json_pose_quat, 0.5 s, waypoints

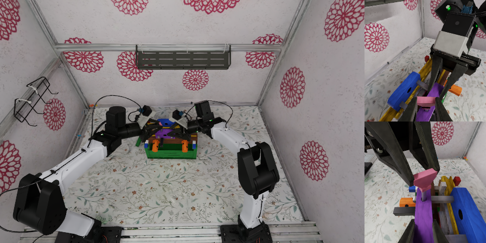R 378 2 214, 5 93 -36, 100 -5 3, 22. L 374 50 267, 45 -83 -33, -88 -47 -3, 25. Camera -117 -51 881, 64 0 -77, -1 -100 -1
{"right": {"position": [0.378, 0.002, 0.214], "rotation": [0.382, -0.592, -0.576, -0.415], "gripper": 0.022}, "left": {"position": [0.374, 0.050, 0.267], "rotation": [0.286, 0.694, -0.429, 0.503], "gripper": 0.025}}

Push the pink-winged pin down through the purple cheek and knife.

{"right": {"position": [0.378, 0.002, 0.215], "rotation": [0.382, -0.591, -0.576, -0.416], "gripper": 0.000}, "left": {"position": [0.373, 0.053, 0.263], "rotation": [0.288, 0.687, -0.431, 0.509], "gripper": 0.000}}
